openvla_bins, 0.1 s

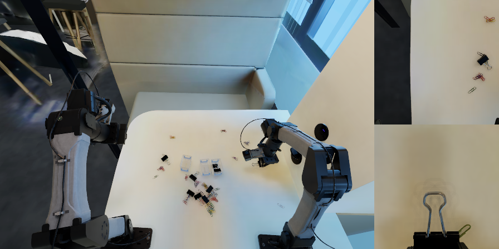R 370 187 877, -1 69 73, -5 -73 69, 32. L -271 42 648, 2 19 98, 100 2 -2, 92. Camera 846, 1 -63 -78

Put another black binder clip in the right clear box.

120 126 124 129 136 139 73 128 128 128 128 128 128 255
